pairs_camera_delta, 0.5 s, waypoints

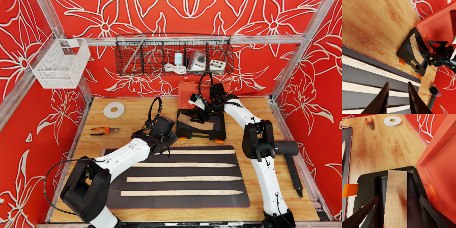R 125 1 1045, -69 27 67, 32 -72 61, 78. L -5 114 881, 28 4 96, 69 -70 -17, 37. Camera 875, -1 -65 -76

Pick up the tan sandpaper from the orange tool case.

R: position x=-4 y=+12 z=+14 rotation rx=-1.6 ry=+1.3 rz=-0.9 grip=+1 | L: position x=+0 y=+0 z=+0 grip=+1
